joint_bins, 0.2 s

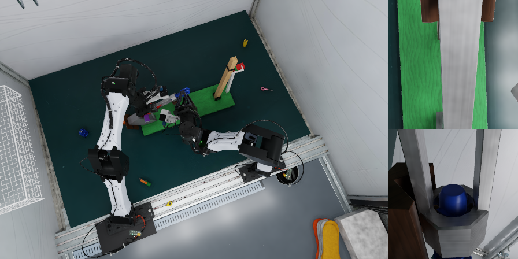R joints 52 102 46 53 65 -111, 368 -78 194, 97 -23 -2, 11 39 91, 27. L joints -24 130 126 -83 26 67, 381 54 136, -13 -42 -90, -99 5 12, 28. Camera 9 12 1093, 23 -8 -97, -34 -94 0

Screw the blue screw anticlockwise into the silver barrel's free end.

128 127 129 121 129 130 0 128 128 127 129 128 127 0
